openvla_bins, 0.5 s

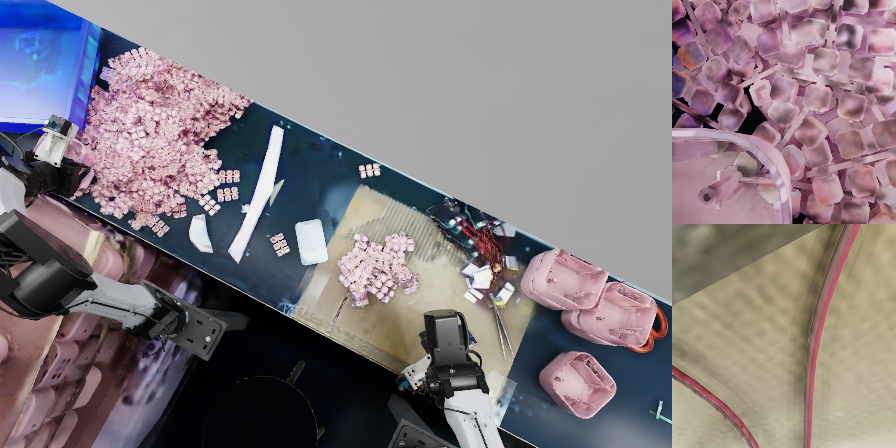R 239 250 969, 30 0 95, -54 -83 17, 75. L -545 -120 990, 12 -29 95, 93 36 -1, 35. Camera 1014, 0 -21 -98

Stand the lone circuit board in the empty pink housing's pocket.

128 127 128 129 128 128 190 128 128 128 128 128 128 0
